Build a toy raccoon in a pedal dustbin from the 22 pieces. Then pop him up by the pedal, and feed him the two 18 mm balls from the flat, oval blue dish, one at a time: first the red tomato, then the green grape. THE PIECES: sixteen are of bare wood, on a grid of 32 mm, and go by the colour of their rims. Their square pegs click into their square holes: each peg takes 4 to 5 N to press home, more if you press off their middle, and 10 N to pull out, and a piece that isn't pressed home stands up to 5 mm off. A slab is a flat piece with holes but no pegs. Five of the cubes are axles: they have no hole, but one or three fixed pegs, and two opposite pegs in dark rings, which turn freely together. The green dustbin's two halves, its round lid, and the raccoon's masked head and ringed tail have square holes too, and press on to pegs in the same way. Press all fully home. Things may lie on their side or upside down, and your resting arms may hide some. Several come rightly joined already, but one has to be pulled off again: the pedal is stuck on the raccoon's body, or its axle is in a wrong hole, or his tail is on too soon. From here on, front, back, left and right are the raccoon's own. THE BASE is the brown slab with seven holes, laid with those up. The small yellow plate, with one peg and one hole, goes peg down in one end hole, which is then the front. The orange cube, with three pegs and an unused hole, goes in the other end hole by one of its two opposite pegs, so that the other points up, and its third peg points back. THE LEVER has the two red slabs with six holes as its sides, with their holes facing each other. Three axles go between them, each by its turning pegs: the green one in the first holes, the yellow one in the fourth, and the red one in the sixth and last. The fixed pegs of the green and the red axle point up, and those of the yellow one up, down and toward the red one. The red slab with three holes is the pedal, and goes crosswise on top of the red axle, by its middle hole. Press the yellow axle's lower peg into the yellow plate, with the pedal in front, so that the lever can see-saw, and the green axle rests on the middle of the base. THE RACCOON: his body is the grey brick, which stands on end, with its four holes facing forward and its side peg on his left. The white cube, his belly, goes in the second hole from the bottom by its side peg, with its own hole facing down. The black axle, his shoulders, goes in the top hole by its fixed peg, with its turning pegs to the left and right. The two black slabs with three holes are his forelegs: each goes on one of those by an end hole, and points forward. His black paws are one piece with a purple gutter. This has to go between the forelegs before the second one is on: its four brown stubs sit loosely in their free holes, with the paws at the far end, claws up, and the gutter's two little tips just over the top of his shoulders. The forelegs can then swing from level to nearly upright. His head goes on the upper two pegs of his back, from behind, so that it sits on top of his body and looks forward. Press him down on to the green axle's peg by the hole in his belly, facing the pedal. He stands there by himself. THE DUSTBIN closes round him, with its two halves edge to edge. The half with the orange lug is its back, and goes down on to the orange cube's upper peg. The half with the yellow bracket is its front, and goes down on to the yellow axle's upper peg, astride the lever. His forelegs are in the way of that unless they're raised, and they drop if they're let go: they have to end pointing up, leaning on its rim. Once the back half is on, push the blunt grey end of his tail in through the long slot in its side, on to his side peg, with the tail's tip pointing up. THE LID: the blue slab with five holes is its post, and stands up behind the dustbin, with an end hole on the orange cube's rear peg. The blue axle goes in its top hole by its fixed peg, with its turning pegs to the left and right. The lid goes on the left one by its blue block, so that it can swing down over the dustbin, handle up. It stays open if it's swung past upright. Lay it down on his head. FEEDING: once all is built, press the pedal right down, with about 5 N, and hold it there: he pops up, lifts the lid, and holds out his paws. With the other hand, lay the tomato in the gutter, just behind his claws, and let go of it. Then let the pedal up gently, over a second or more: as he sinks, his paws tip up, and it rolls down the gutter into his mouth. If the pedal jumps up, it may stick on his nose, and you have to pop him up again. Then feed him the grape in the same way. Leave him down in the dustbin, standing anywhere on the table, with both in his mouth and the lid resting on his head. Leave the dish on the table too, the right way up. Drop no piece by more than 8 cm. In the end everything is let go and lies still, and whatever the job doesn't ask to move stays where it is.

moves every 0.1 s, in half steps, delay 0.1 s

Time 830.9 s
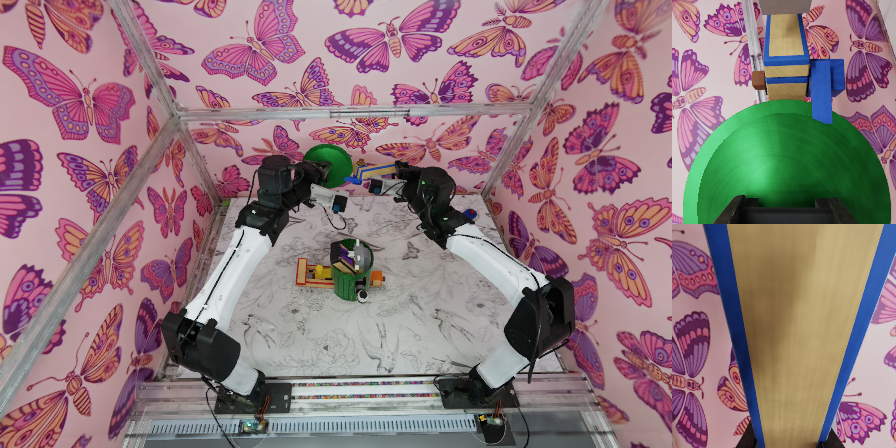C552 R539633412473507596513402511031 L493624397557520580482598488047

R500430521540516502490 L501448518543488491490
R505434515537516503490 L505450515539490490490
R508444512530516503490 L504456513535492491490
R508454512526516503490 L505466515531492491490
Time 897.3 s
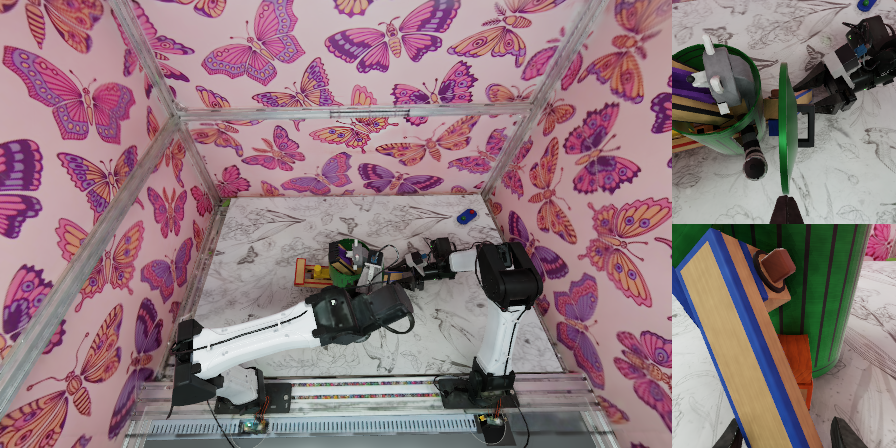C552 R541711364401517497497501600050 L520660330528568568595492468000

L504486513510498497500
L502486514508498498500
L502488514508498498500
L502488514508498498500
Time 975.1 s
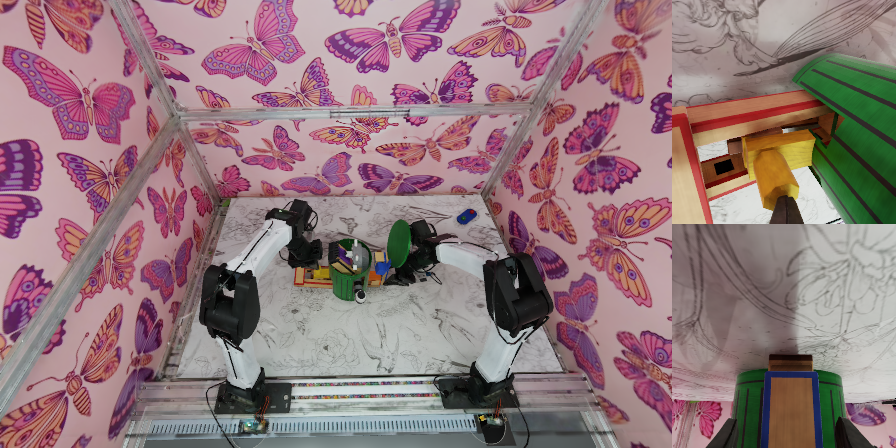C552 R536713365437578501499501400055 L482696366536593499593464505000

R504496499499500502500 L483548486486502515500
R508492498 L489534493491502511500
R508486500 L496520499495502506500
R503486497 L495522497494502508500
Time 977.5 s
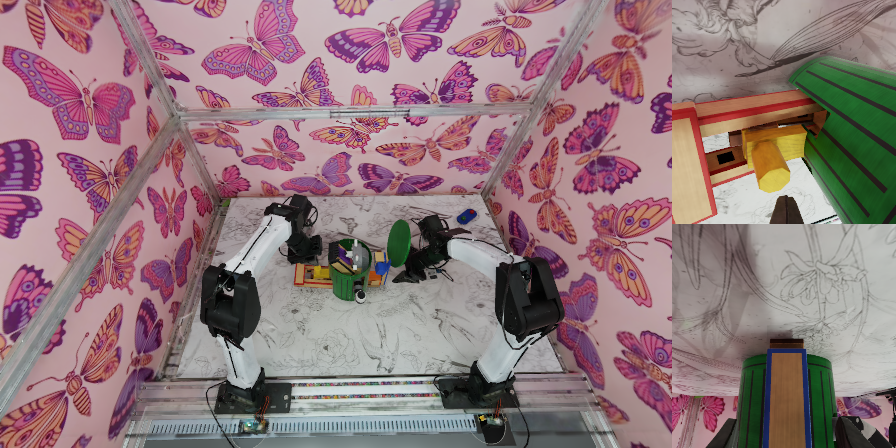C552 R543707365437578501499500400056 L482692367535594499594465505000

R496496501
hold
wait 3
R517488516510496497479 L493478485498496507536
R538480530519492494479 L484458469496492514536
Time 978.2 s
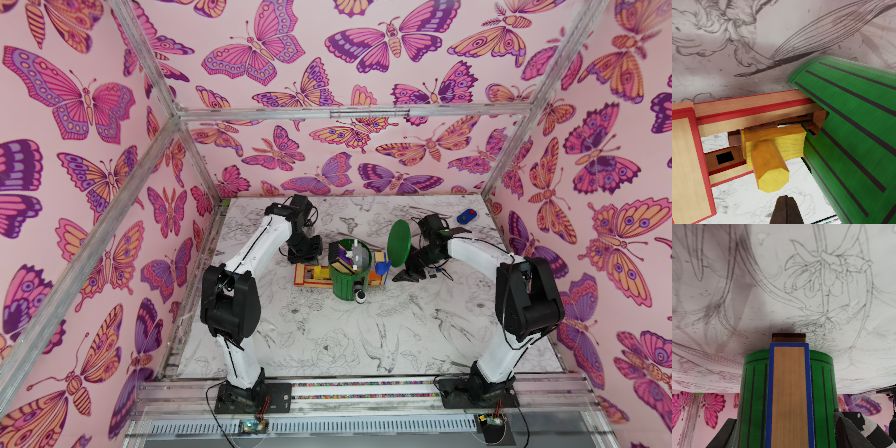C552 R542706365436577501499501400051 L482692367534594499594466505007

R551478545528488489488 L474442449494486523521
R559484549533486484500 L463432432492482530500
R550494539528484483500 L459436433494480527500
R551504543532482480500 L458432438500480534500
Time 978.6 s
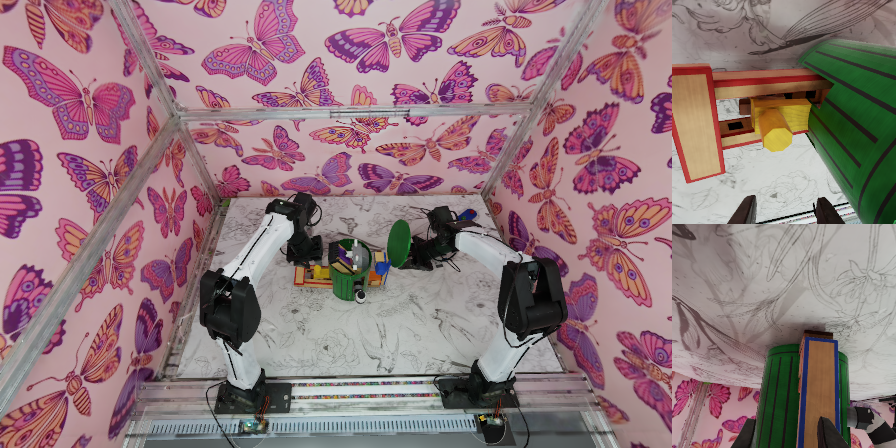C552 R548701372438578509502513401035 L481685362525597498597475507035

R558508551536480474500 L457436440507482542500
R565514564541478471500 L471438461518488545500
R568516571543476468500 L482436481525494542500
R569522575541476464500 L491436505536498537500
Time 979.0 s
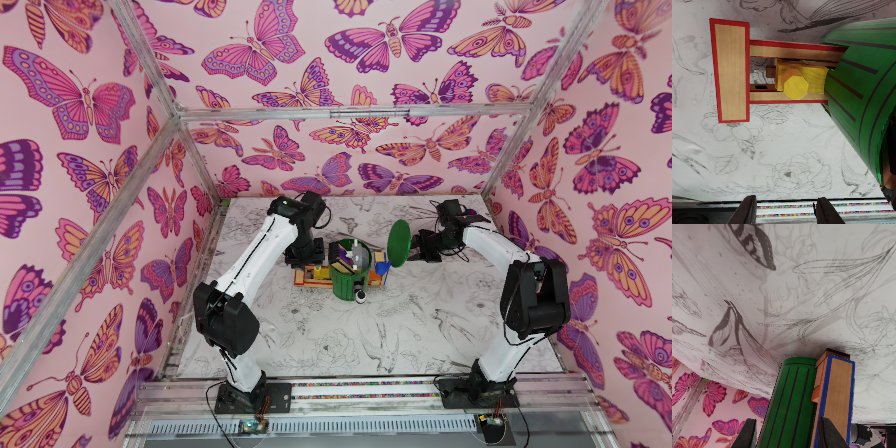C552 R556698379444581518512529405035 L479676355508600503599492509035

R570528577541476462500 L498438520542500533500
R573530576540476461500 L506440525543500533500
R576526577542476460500 L511438530547500530500
R579524580542476458500 L518434530548500527500
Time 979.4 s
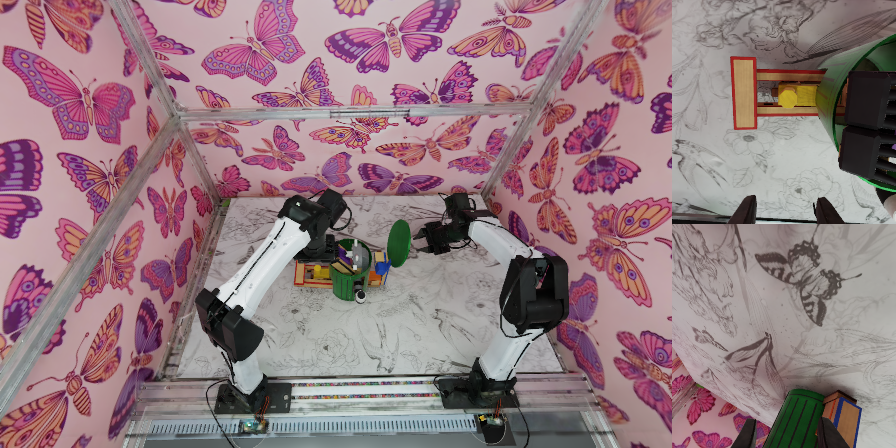C552 R565698388453583528526544414035 L484667357495597523600504502035

R581522582541476456500 L522436531549500525500
R583522581538476453500 L525430528551498522500
R587522580535476452500 L527424525553498517500
R565522562526482463500 L513442523541494512500
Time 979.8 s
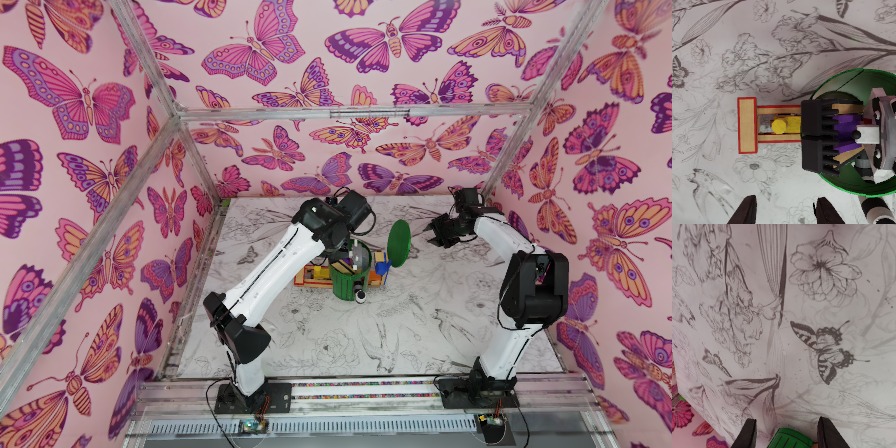C552 R576698398464585539543553427035 L491656359489588546599514497035

R566524557526484463500 L512440519540492509500
R568524557526484461500 L520432519544492507500
R560524553521486464500 L517440516539494505500
R569526556522486462500 L527436506541494504500
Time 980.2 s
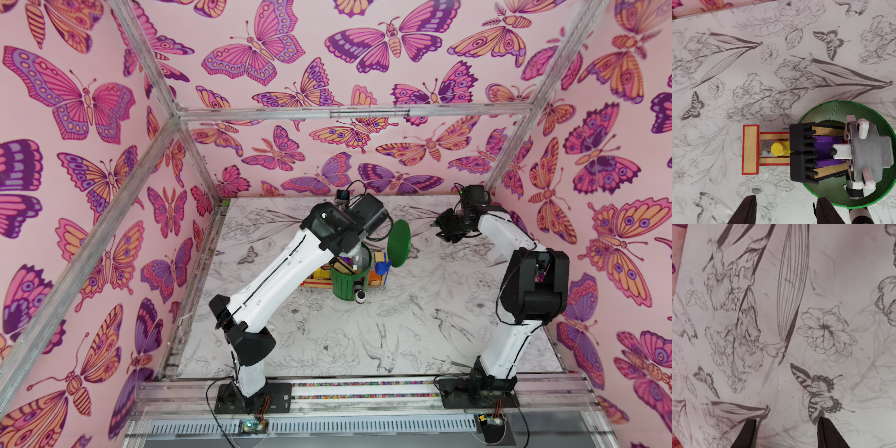C552 R583698403471584546555554436035 L495649360486579559598518498035

R577524560523486459500 L528432504545494503500
R569522554520488463500 L525434505542492500500
R573520555519488461500 L538450495540494500500
R573518555519488459500 L550462493540492500500
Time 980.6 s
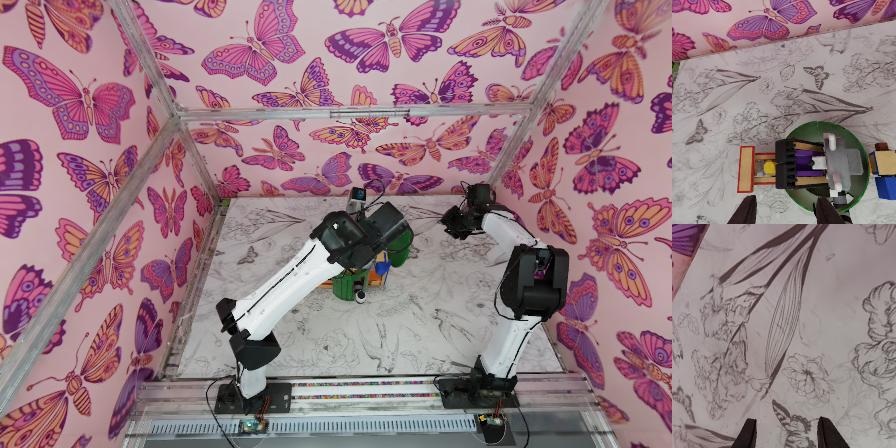C552 R593700409481584552567549445035 L503639358488566574598521497035

R570520552519488461500 L554470492538492501500
R576520550517490459500 L561490488534492500500
R578522549517490459500 L557506489529490499500
R578520549516490457500 L557514487527490498500
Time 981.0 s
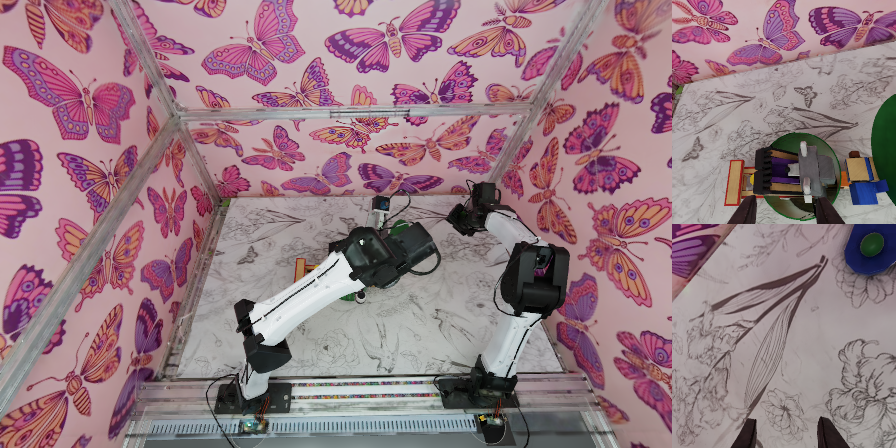C552 R600700413489582556576543452035 L513638355488557582597524497035

R580520549516490457500 L557524482524492497500
R582518548516490455500 L556528479522494497500
R577516548514492458500 L547524482522494497500
R581516546512492459500 L546534480521496500500
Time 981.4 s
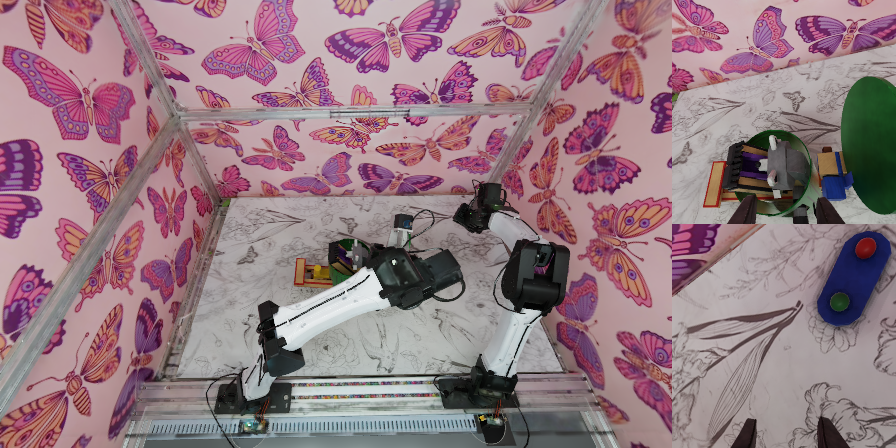C552 R609702417499580560585533458035 L524643350488550586597526498035

R584516548512492457500 L549544477520496502500
R569516542510494464500 L537534483517496501500
R571522541508496464500 L536534481518498499500
R570524544508496464500 L532530482518498499500
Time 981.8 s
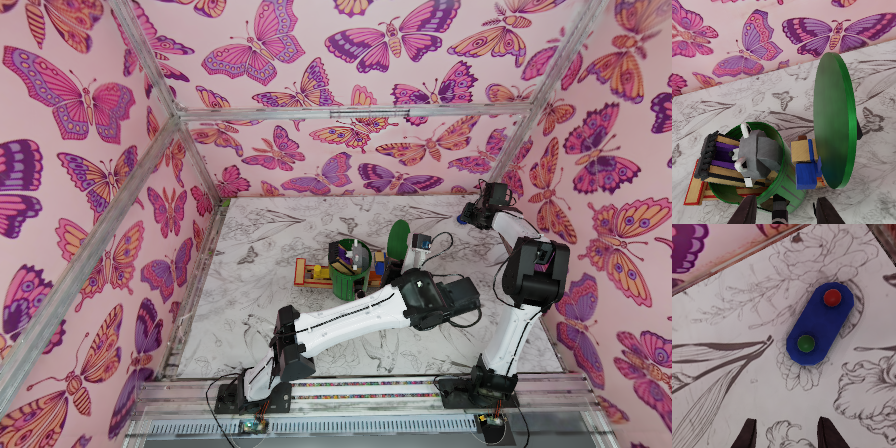C552 R619702421508577563591520463035 L533650345489545589596528497035

R560522540507498469500 L523520487518496499500
R558528539506498473500 L524520489518498497500
R553530538505500475500 L519522492516498499500
R550530541506500477500 L515518495516498499500
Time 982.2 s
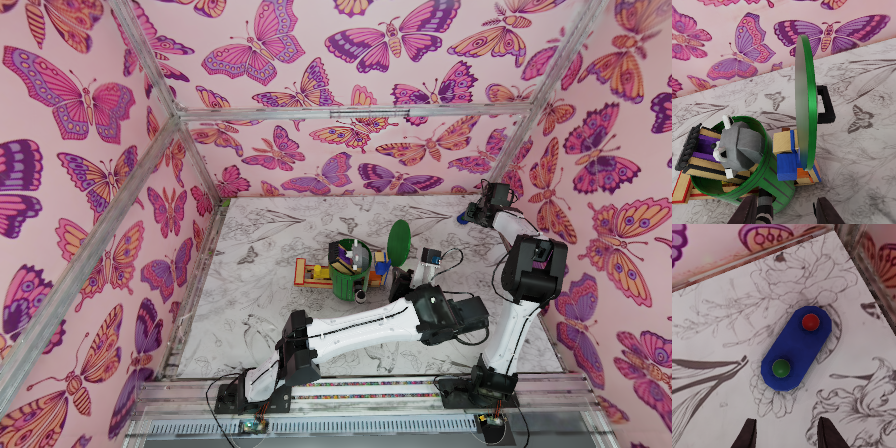C552 R626705425515575565594510467035 L538656341491541591596529497035

R545532537505502482500 L514516504514498498500
R537532533505502484500 L510518512512496498500
R532528530504502486500 L505518517513496500500
R532528530505502488500 L501516518511496501500
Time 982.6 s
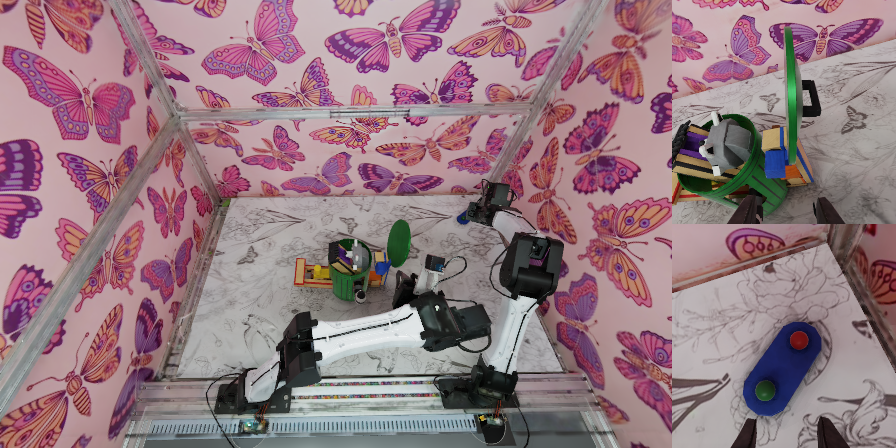C552 R630707429518573565595505468035 L541658340492539592596528496035

R528524525505502490500 L498510515511498503500
R528526523505504490500 L495504518511498501500
R527530521503504491500 L492498523511496501500
R527530525503504491500 L489490524510496499500
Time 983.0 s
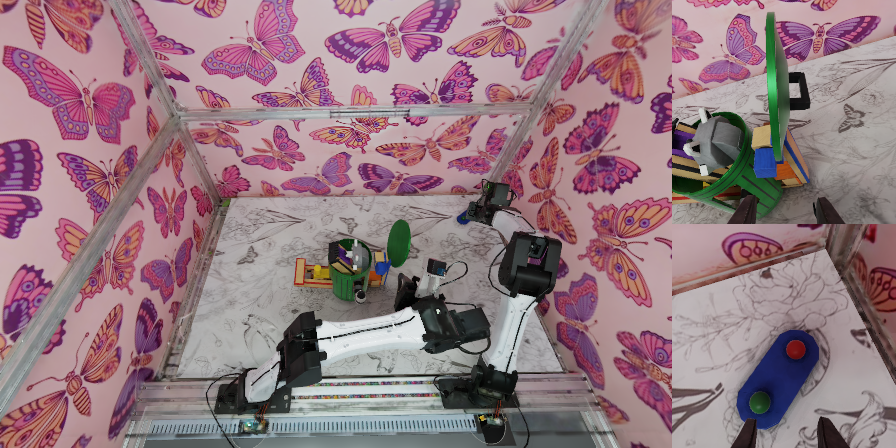C552 R631708431519573566595504468035 L543663340493538592596529496035

R525530522503504491500 L486482523510496497500
R524524516503504491500 L485482519508496500500
R522522512504504493500 L483476513508496498500
R521520513504504493500 L481474512510494497500
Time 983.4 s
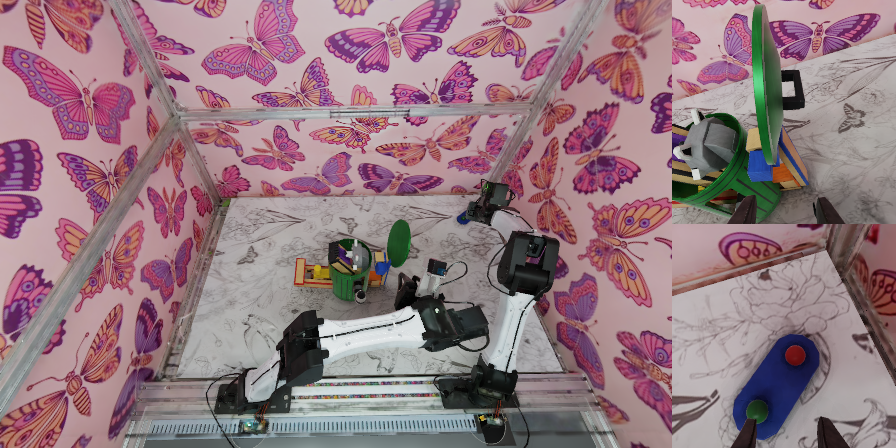C552 R632709432520573566595503469035 L544665342493537593595530495035

R521520513504504493500 L481474512509494495500
R521522513504504493500 L481474512509494495500
R521522513504504493500 L481474512510494497500
R521522513504504493500 L481474512510494497500
R520522511502504493500 L481474512510494497500
R520522511502504493500 L481474512508494498500
R517520509502504493500 L481474512508494498500
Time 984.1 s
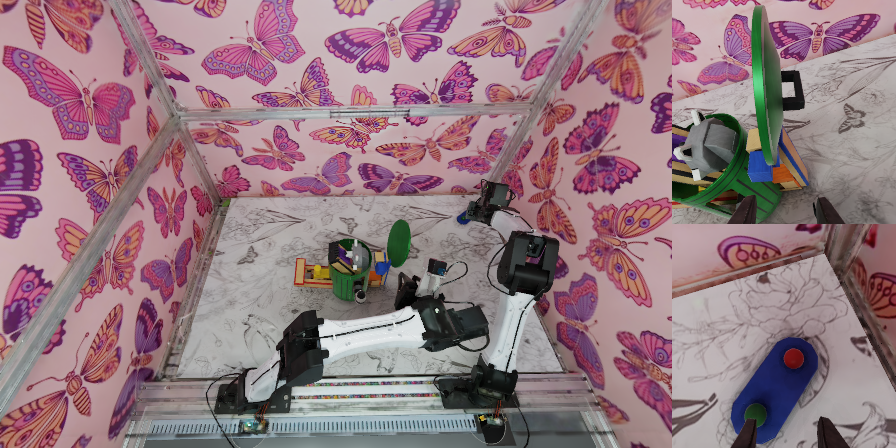C552 R632710432520572566595502468035 L543664342493537593595530495035

R516514510503502495500 L483476512507496496500
R514510510505502494500 L484476509507496496500
R514510510505502494500 L486478508507496496500
R514512510503502495500 L486478508505496496500
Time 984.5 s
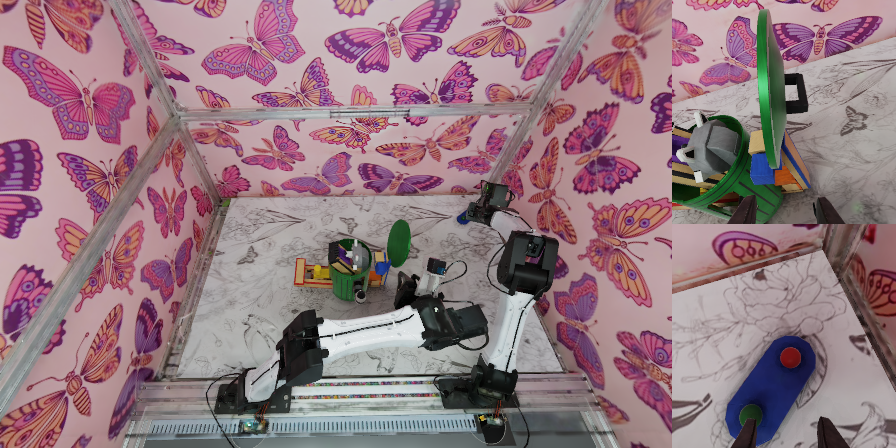C552 R633710432521572566595502468035 L543664342492536593595530496035

R511512509 L486480508505496496500
R513514509 L485480507505496496500
R512514507 L485480507505496496500
R512514507 L486478508505496496500
R512514507 L485480507505496496500
R512514507 L485480507505496496500
R512514507 L485480507505496496500
R512514507 L485480507505496496500
R511512507 L486480508505496496500
R508506506 L485480507505496496500
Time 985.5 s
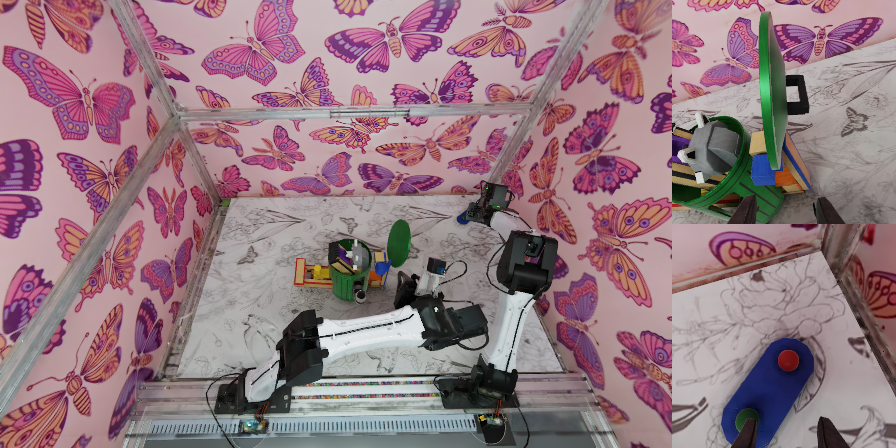C552 R633711433521572566595501468035 L543664342492536593595530497035

R504498505 L489484505
R502492506 L492490502
R502494506 L494494502
R501494504 L494494502
